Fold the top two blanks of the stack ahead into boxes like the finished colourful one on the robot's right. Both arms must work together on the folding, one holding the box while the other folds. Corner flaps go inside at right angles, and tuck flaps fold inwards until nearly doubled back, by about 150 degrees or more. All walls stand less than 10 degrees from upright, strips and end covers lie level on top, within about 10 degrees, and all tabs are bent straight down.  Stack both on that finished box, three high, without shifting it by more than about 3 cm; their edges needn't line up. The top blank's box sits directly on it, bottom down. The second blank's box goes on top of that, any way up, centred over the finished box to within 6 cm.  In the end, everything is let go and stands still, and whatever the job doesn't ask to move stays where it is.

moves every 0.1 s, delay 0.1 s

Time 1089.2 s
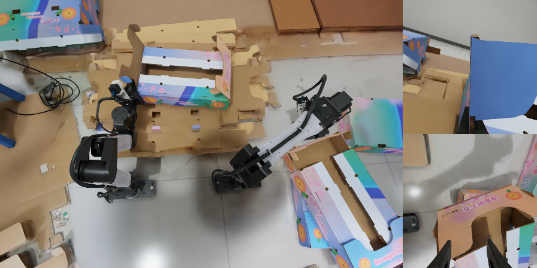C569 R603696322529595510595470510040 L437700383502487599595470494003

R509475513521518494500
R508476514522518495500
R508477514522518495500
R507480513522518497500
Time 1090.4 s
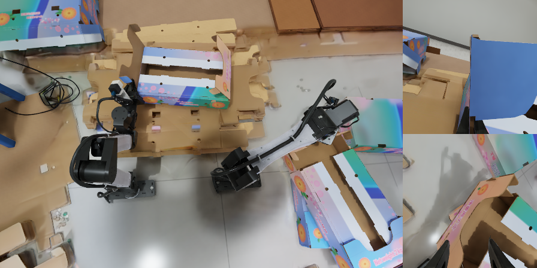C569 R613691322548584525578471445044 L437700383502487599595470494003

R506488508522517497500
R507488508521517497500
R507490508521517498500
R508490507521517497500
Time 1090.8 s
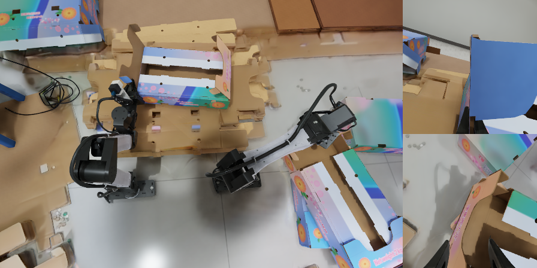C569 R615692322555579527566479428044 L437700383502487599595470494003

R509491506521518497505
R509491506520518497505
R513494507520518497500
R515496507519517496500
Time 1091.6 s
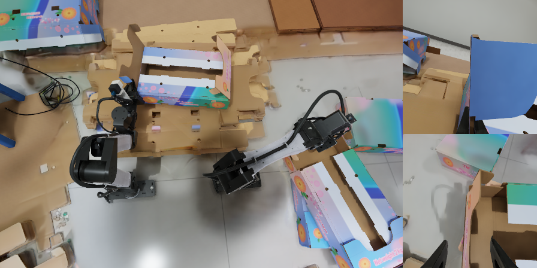C569 R622698322565571526540498408049 L437700383502487599595470494003

R510494511506501497500
R510494512506500497500
R509494511506500497500
R509493511505500497500
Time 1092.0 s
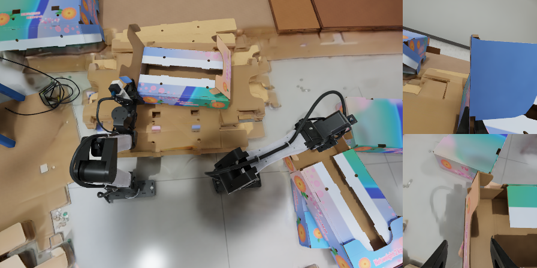C569 R624699323566571526538499407049 L437700383502487599595470494003

R508493511505500497500
R507491510505500497500
R505489510505499497500
R504488510505499497500
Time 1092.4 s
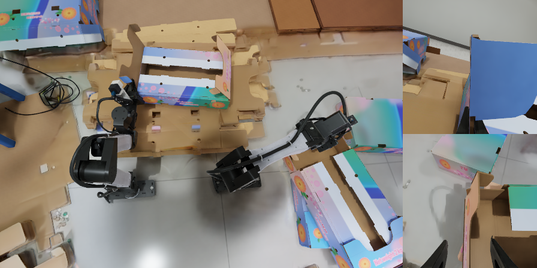C569 R626701323566571525537499407049 L437700383502487599595470494003

R504487510505499497500
R504487510506499497500
R504487510506499497500
R503488509505499497500
R502490507504499498500
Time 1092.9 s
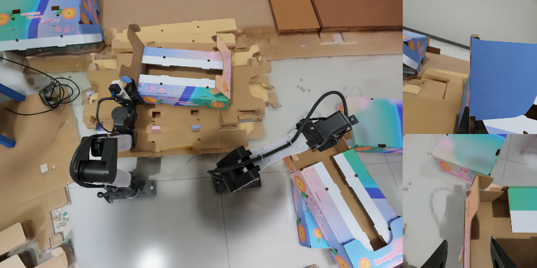C569 R626700324567570526536500407049 L437700383502487599595470494003

R502491505503499498500
R502491505
R501492503
R501495502
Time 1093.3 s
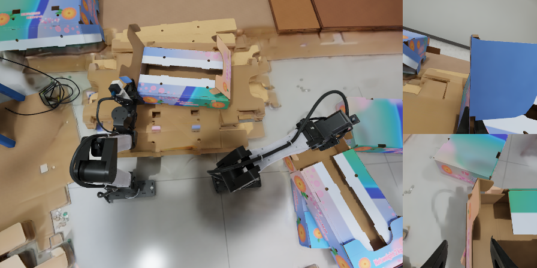C569 R627699325567569528536502407049 L437700383502487599595470494003

R500498501
hold
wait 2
R508503499505500503500
R516506498510500506500
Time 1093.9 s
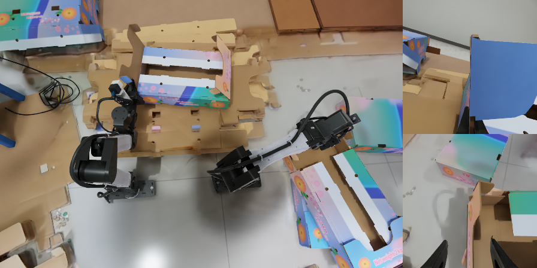C569 R627698325567568529537503407049 L437700383502487599595470494003

R521511497513499509500
R521513498515499510500
R518514505513498508492
R516515510510498505492
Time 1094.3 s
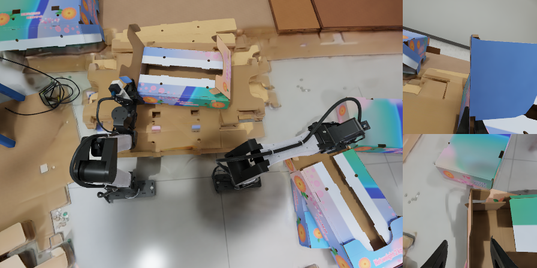C569 R635701324563569536535516408047 L437700383502487599595470494003

R509511508506499504500
R507513505503500503492
R507513504501500502492
R508515504
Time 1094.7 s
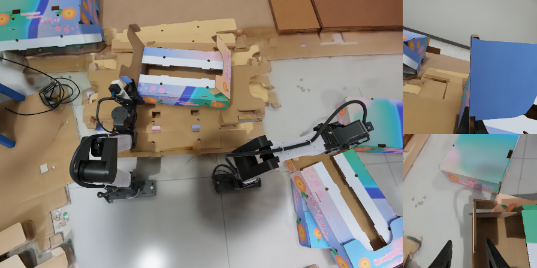C569 R639703327561567542536523410036 L437700383502487599595470494003

R504516501500501503500
R503515500500501503492
R502514501500501503492
R502517502499501504500
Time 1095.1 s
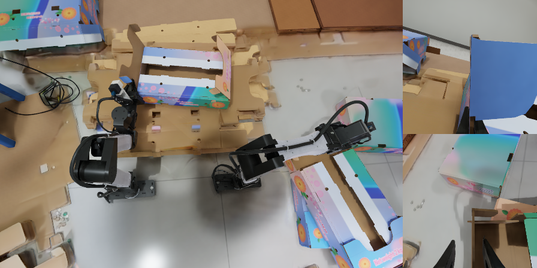C569 R642705328562566542536523410029 L437700383502487599595470494003

R502518502499501504500
R502517502499501503500
R502516501
R500515499499501503500
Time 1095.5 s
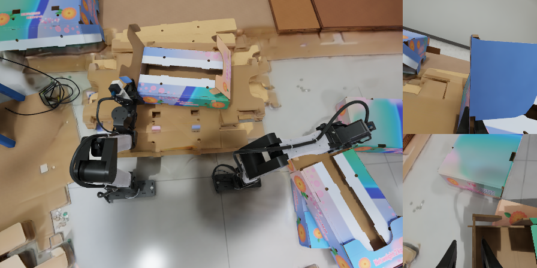C569 R644707330562566543536524410027 L437700383502487599595470494003

R498515498498501504500
R497514497498501504486
R497513497498501503486
R497512497498501503493
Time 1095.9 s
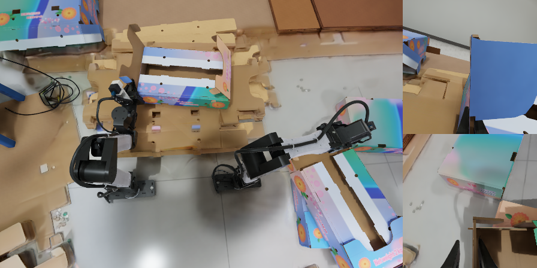C569 R644707330561566543536524410017 L437700383502487599595470494003

R497512497498501503500
R497512497498501503500
R496511497499501503500
R497509498
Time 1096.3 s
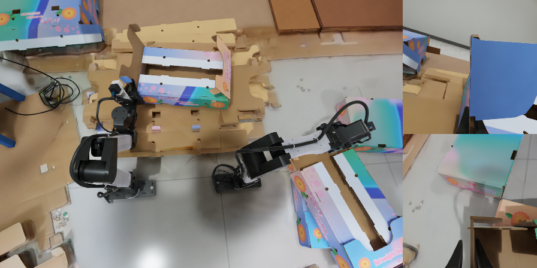C569 R644709330561567542536524410013 L437700383502487599595470494003

R498505499
R499502499
hold
hold
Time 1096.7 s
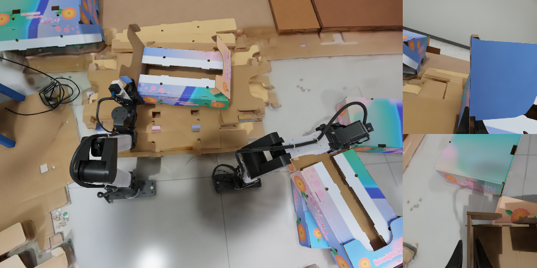C569 R643710329560568542535524410013 L437700383502487599595470494003

R500500500500500500494
R500500500500500500494
hold
hold
hold
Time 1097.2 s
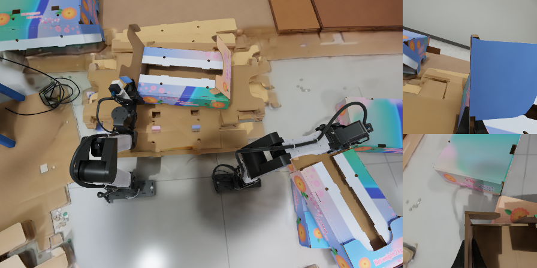C569 R643710329560569541535524409005 L437700383502487599595470494003

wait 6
R500499500500500500496
hold
hold
hold
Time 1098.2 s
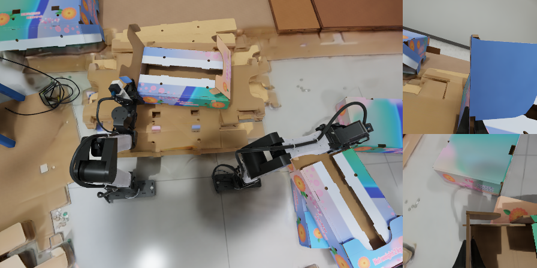C569 R644710329560569540535523409003 L437700383502487599595470494003

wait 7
R500499503
R500499504499500500498
R501499508498501499498
R502498512497502499498
R504497516495503498498
R506496519494504497498
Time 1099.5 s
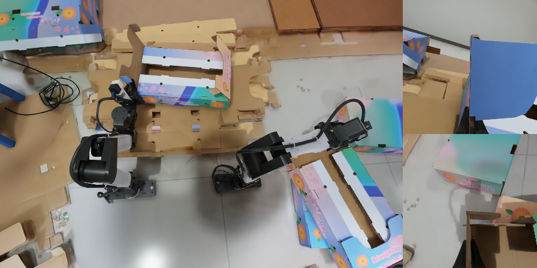C569 R643711331561570538534521408003 L437700383502487599595470494003

R508495521492505496498
R509494523491505495498
R510492523490506495498
R511491522490506494498
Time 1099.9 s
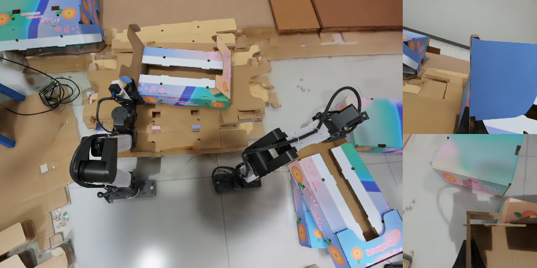C569 R644712338563572530531513406003 L437700383502487599595470494003

R512490520490506494498
R512490518490506493498
R512490517491506493498
R512490515492506493498
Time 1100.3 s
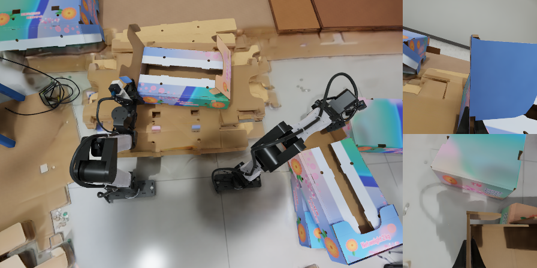C569 R646712346565573520527502404003 L437700383502487599595470494003

R511489512493505494498
R510489509494504495498
R507490509491503494498
R505491511488502493498
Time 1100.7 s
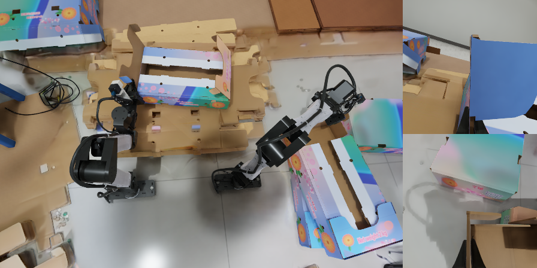C569 R647712350567573513524495403003 L437700383502487599595470494003

R504492511485502492498
R505493511483502492498
R505494510482501491498
R505494509482501491498
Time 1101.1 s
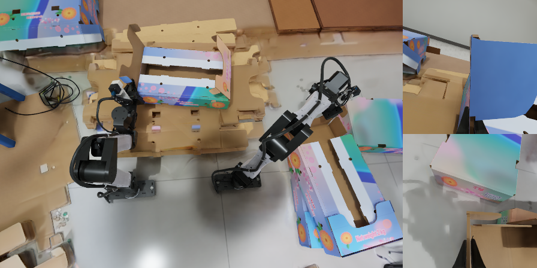C569 R646713355569572502523481405003 L437700383502487599595470494003

R504495508481501492498
R504496508481500492498
R504496508480500492498
R504497508480500492498
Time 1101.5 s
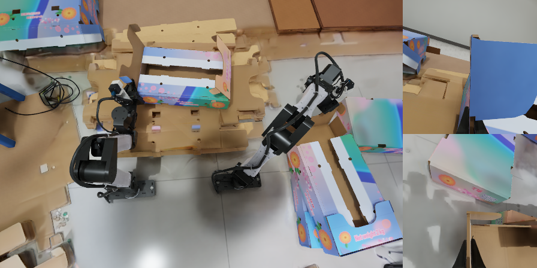C569 R646714359572568491522465409003 L437700383502487599595470494003

R504497508480500492498
R504498507480500491498
R504498507480500491498
R504498507479500492498
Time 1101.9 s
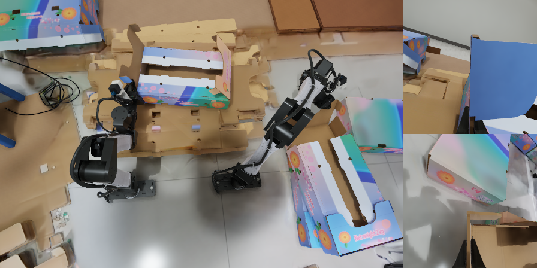C569 R645717362575563480520449417003 L437700383502487599595470494003

R505495504484500493498
R505494503485500493498
R505494502486500493498
R505494502485500493498
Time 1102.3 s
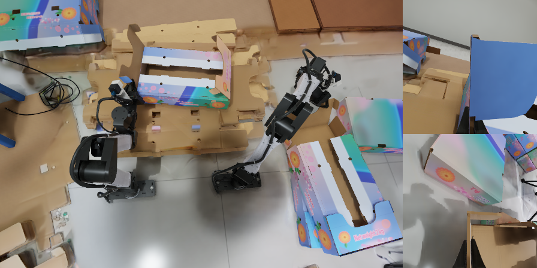C569 R645719364577558472519438424003 L437700383502487599595470494003

R505495502484500493498
R505495503484500493498
R505495503483500493498
R505494501487500493498
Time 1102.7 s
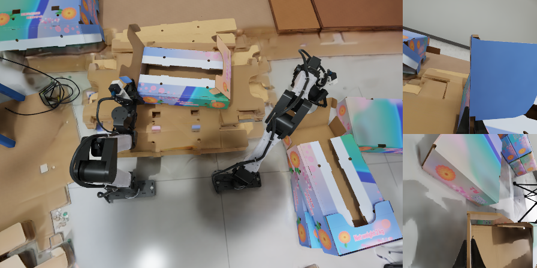C569 R644721366578553467518430431003 L437700383502487599595470494003

R506491499491500494498
R506489497493500495498
R506489497493500495498
R506489497493500495498
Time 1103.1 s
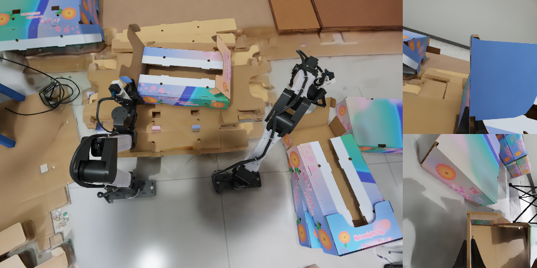C569 R644722367579550465517427434003 L437700383502487599595470494003

R506489497493500495498
R505491497494500496498
R504494498495500497498
R503496498496500498498
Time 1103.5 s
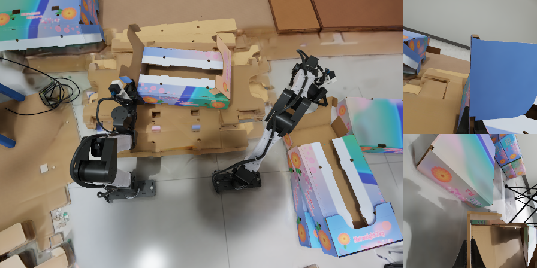C569 R645720367580546463515424437003 L437700383502487599595470494003

R502498499
hold
hold
hold
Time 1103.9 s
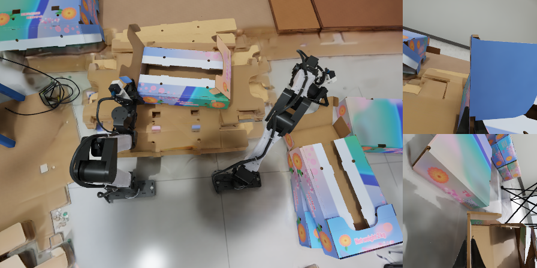C569 R646719366581544462514422439003 L437700383502487599595470494003

hold
R500500500501500500514
hold
hold
R499501501502500500491
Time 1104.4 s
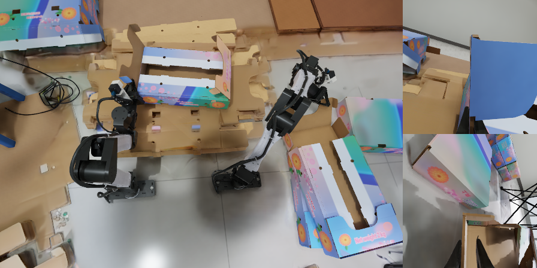C569 R646719366581544461515421441015 L437700383502487599595470494003

R499501501502500500491
hold
hold
hold
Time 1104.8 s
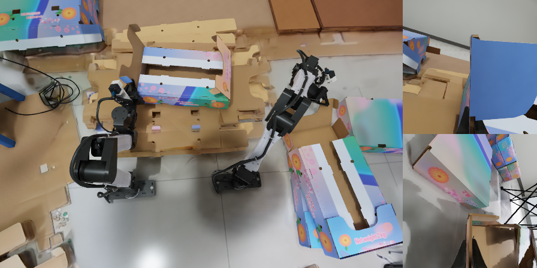C569 R646719366581544462515421440005 L437700383502487599595470494003

hold
hold
hold
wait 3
R499499499500500500509
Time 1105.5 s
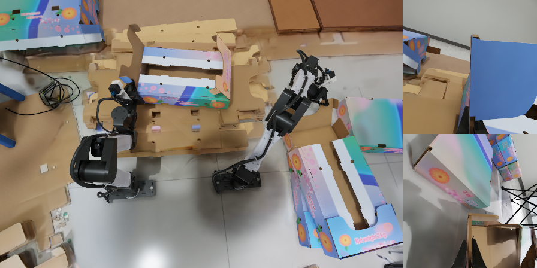C569 R646719367581544462514422439004 L437700383502487599595470494003

R500499499500500500509
R500498499500500500505
R500498499
R500498500
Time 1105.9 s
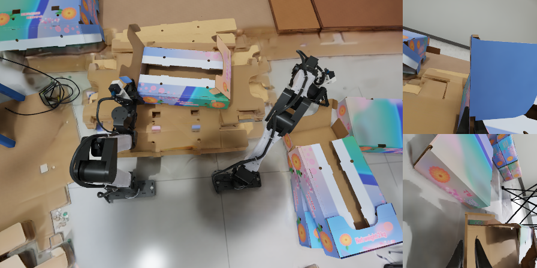C569 R646720366581545462515422440012 L437700383502487599595470494003

R500498500
R500497500501500500515
R500497500501500500515
R500497500501500500507
R500497500
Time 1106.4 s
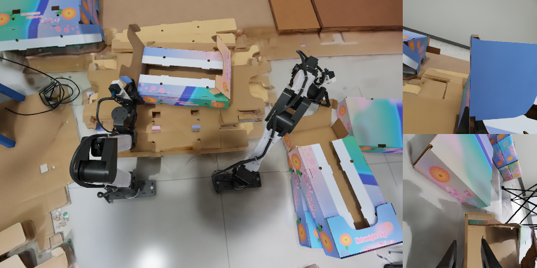C569 R646720366581545462515422440027 L437700383502487599595470494003

R500497500
R500498500
R500497501501500500519
R499498501501500500519
R500498500501500500509
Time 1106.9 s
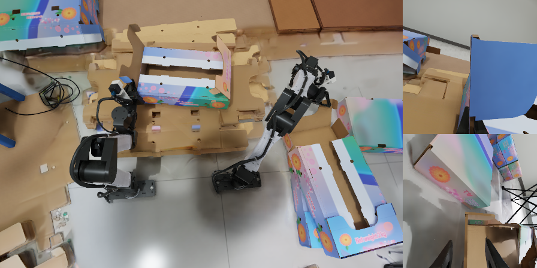C569 R645720366581545462515422440041 L437700383502487599595470494003

R500498500
R500498500
hold
hold
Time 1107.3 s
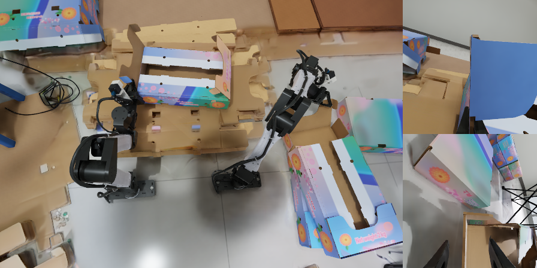C569 R645719366581545462515422439045 L437700383502487599595470494003

hold
R489491505
R478483509
R475472512503500498500
R475467512505500496500
R480466500504502496505
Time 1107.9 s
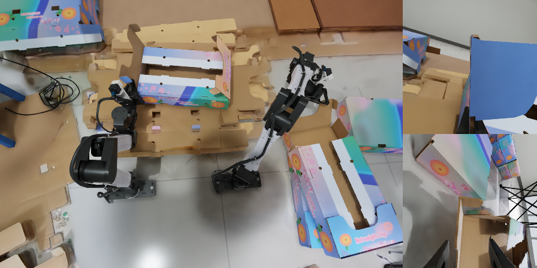C569 R638714367579546461518420442045 L437700383502487599595470494003

R485463491504503496505
R493468480503504498500
R499474472501505501500
R504484465498505504500
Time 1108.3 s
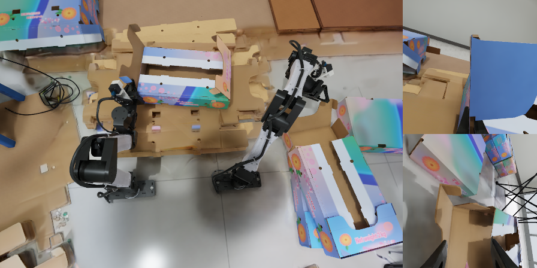C569 R633703363578547459517421442050 L437700383502487599595470494003

R509494460496506507500
R510501456493507509500
R508505457491506511500
R507507458491505512500
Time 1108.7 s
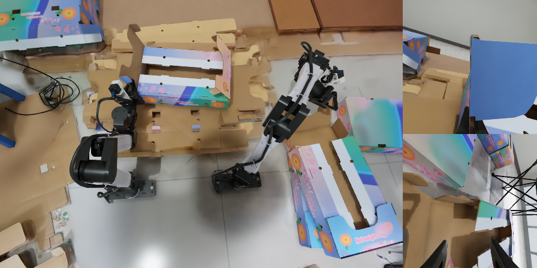C569 R635698349572550452516421441050 L437700383502487599595470494003

R507507458491504512500
R504506471493502509500
R503510475494500507500
R503514477494499506500
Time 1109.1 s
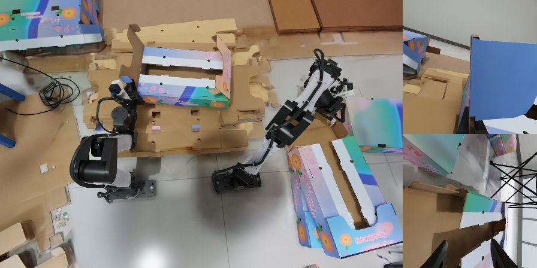C569 R638698337565553445519419444050 L437700383502487599595470494003

R503516477494499506500
R503512482495500505500
R502512486496499504500
R503513489497499503500
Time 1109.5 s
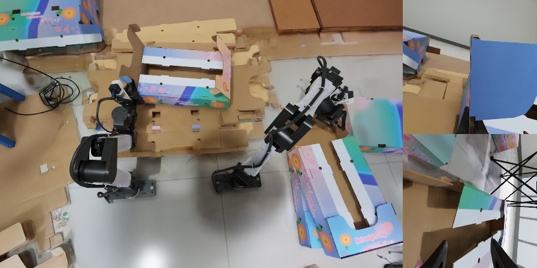C569 R638701331563553443521418446050 L437700383502487599595470494003

R502513488497499503500
R502512489497499503500
R501512490497499503500
R502512491497499503500
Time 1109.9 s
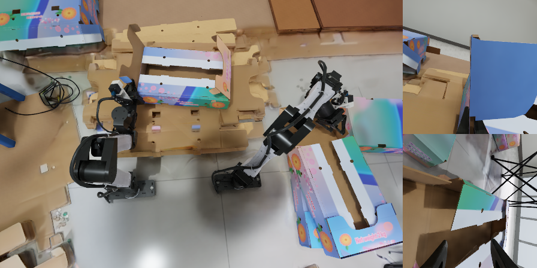C569 R639703328563553444521418446050 L437700383502487599595470494003

R502512491497499503500
R502512491497499503500
R501510493497499503500
R501508495497499503500
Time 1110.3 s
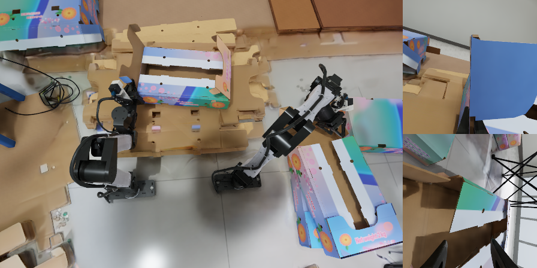C569 R639705325563553443521418447050 L437700383502487599595470494003

R501507498497499503500
R501507498498499502500
R501507498
R500507498498500502500
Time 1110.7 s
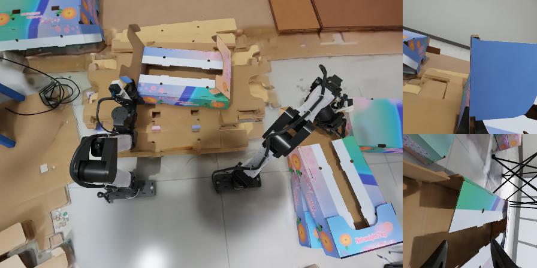C569 R639705325563553443522418447050 L437700383502487599595470494003

R500505498498500502500
R500504499
R500504499
R500504500
